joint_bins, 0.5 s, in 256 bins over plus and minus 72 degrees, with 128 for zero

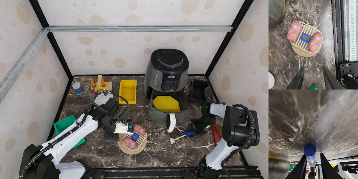R joints -12 101 52 -56 -19 53, 223 -297 15, -17 38 -91, -93 -37 2, 34. L joints -35 73 58 -65 17 62, 170 129 148, -3 -34 -94, -99 12 -2, 47. Camera -121 58 884, 63 -2 -78, -2 -100 1

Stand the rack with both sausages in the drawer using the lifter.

128 128 129 127 128 128 92 154 108 120 128 122 98 131
